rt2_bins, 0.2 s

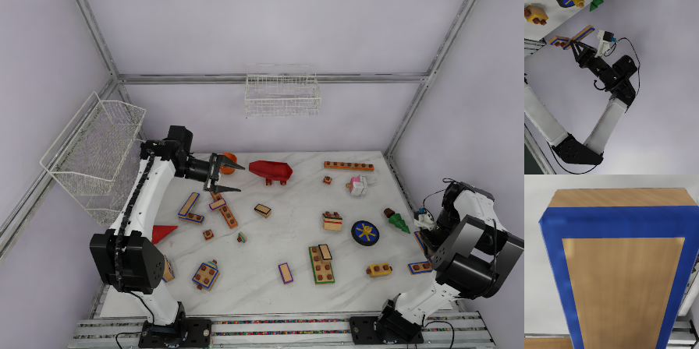R 191 -488 105, -25 -6 -97, 11 -99 3, 31. L 318 117 335, 0 -94 -34, 84 -19 51, 56. Camera -127 62 878, 65 -1 -76, -2 -100 0

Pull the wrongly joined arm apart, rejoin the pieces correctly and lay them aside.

0 117 127 113 131 137 119 255 128 128 128 128 128 128 103
